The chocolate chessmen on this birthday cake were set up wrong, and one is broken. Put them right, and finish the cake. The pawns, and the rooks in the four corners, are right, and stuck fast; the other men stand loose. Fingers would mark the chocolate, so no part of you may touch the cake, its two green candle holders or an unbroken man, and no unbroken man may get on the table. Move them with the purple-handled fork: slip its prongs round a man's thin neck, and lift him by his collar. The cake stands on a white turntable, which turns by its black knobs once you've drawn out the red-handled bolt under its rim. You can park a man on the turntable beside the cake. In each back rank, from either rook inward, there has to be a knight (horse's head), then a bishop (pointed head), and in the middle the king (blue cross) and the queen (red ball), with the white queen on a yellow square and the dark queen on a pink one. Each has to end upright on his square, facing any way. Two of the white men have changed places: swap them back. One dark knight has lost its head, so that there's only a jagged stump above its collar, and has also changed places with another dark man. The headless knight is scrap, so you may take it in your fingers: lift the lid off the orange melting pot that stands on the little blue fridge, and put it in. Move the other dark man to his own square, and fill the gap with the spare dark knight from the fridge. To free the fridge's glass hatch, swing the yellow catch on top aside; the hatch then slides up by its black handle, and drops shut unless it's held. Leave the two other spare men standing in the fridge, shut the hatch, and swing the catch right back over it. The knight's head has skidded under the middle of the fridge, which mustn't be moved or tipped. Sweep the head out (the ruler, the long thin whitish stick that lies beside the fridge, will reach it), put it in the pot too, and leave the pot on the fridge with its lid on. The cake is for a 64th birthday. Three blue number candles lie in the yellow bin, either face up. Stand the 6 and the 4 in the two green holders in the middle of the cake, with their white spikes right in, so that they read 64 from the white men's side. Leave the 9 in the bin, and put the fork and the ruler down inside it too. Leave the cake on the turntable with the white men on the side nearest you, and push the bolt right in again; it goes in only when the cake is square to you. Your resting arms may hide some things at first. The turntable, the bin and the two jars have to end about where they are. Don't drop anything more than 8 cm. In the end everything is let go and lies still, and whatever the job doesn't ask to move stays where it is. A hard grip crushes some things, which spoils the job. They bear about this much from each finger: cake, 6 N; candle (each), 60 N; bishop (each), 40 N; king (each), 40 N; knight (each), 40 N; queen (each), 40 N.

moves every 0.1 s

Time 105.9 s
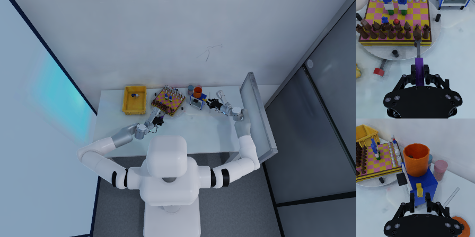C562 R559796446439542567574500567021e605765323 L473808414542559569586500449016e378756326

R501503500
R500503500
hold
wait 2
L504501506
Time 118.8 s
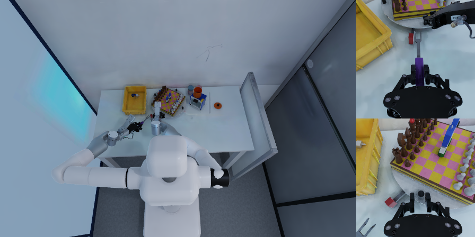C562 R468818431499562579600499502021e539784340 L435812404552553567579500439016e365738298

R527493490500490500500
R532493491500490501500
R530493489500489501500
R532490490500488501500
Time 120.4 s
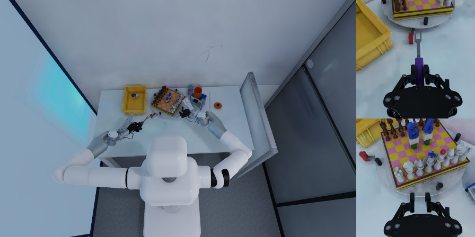C562 R510814434446562558573500568021e596766335 L435812404552553567579500439016e365738298

R511504517501496499500
R506504513500496500500
R503505513500494500500
R507505515500496499500
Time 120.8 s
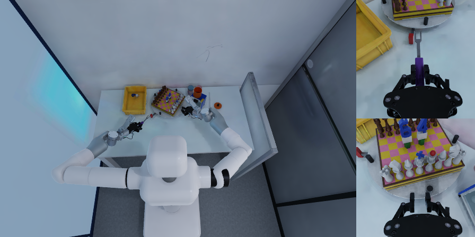C562 R513817440443562554568500573021e595763339 L435812404552553567579500439016e365738298

R504503512500497500500
R502502510500497500500
R502502508500497500500
R502501508500497500500
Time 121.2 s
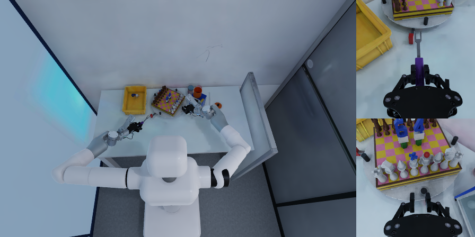C562 R515818443440562551565500576021e593762342 L435812404552553567579500439016e365738298

R502502507
R502502508500498500500
R500502505
R500500504
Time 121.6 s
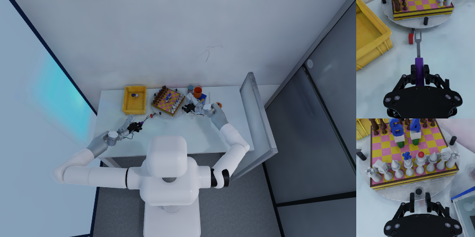C562 R516819445439562549563500578021e592761344 L435812404552553567579500439016e365738298

R498500501
hold
hold
hold
hold
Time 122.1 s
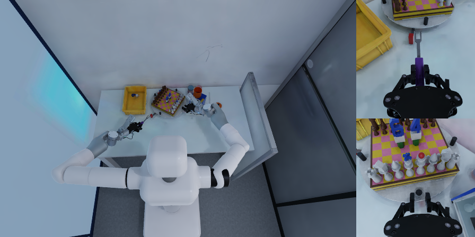C562 R515819446439562549563500578021e591761344 L435812404552553567579500439016e365738298

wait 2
R497506502
R494512505
R492515505
R493516505
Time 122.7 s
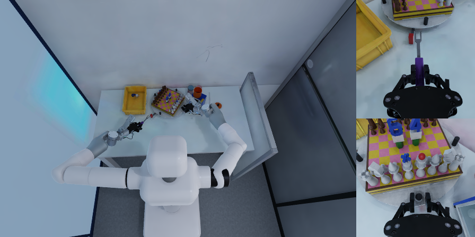C562 R513822448439562550563499578021e588763345 L435812404552553567579500439016e365738298

R489511493500504500500
R485506481500510500500
R479502474499511501500
R476501473499511502500
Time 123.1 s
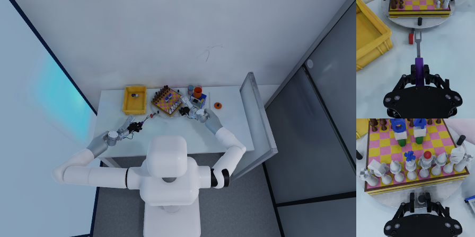C562 R508824443448562559574499567021e588768341 L435812404552553567579500439016e365738298

R475501476500512501500
R473501478499512501500
R469501479499512502500
R468500482500512502500
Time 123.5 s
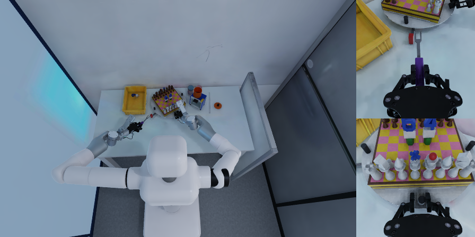C562 R499824436461561568586498551021e582777337 L435812404552553567579500439016e365738298

R468501485499512502500
R467501487499512502500e461526493
R467500491499512501500e457524494
R469501492499511502500
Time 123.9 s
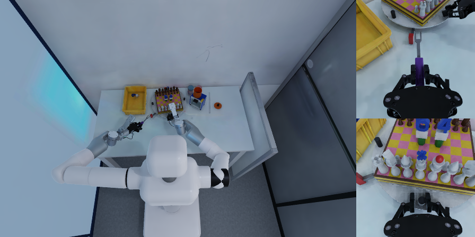C562 R487824432474561575594499534021e568786335 L435812404552553567579500439016e365738298

R480501495499507501500
R489502497499504501500
R494502500499504500500
R498500498
